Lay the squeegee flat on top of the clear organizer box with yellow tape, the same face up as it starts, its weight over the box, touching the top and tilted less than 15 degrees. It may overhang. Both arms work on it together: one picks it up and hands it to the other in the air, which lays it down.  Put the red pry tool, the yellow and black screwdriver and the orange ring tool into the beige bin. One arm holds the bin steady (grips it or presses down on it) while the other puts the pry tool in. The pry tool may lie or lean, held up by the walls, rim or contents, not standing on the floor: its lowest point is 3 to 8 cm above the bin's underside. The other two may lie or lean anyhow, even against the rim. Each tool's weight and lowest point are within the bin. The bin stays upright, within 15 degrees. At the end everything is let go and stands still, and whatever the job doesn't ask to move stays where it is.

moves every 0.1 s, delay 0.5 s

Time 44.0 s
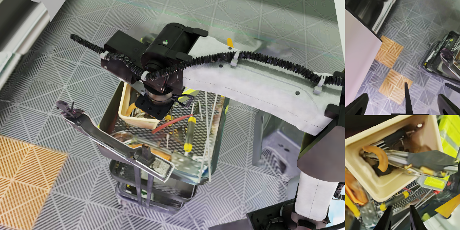C561 R511626327508593537550464579024 L419581286487587548596500526094

R533487498505530512500
R534488497505529511500
R534489496505529511500
R535489495505529511500
R536489495505529511500
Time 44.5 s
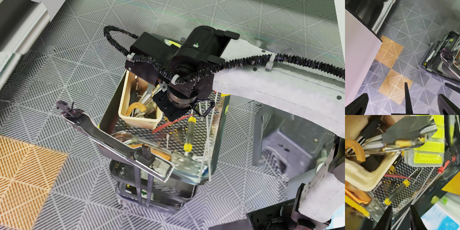C561 R522623325510592538577469556024 L419581286487587548596500526094

R536489496505529511500
R536490495505529510500
R536491494504529510500
R536493493504529509500
R537493493504529509500
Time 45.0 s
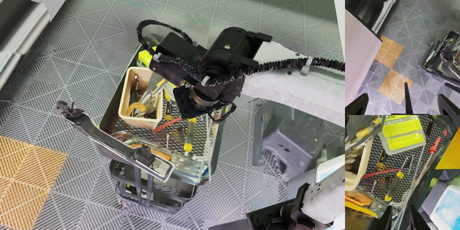C561 R532621323511592537594478526024 L419581286487587548596500526094

R538493491503529509500
R539493490503529508500
R540494489502528508500
R541496487501528507500
R541497487500528507500
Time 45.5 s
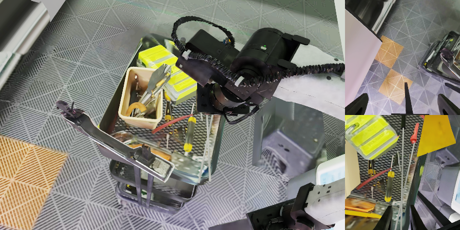C561 R542618322512592538599491492024 L419581286487587548596500526094

R540497485500528507500
R531499486499520505500 L514506503499502499495
R522501486498512502500 L527512506499503498495
R515503488497506500500 L538517509498504497500
R513504489496503499500 L524510505
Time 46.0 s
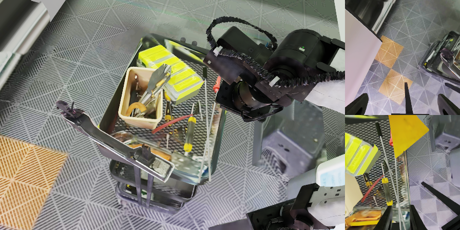C561 R552615322512592538591505459024 L419581286487587548596500526094

R513504489496502499500 L521506506502499500494
R513504489496502498500 L523508507502498500494
R512504488496501498500 L533512509501501499500
R512504488497501498500 L522508507
R512504489497501498500 L520508508502498500495
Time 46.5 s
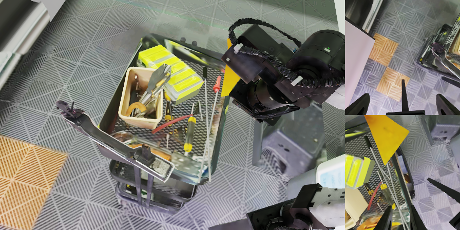C561 R558614321513591538581512443024 L429586288495589545598496519090

R512504489497501498500 L524509509502498500495
R512503489497501498500 L533513510501500499500
R512503489497501498500 L522508508
R512503489497501498500 L520509510502497499494
R512503489497501498500 L524513512501498499494
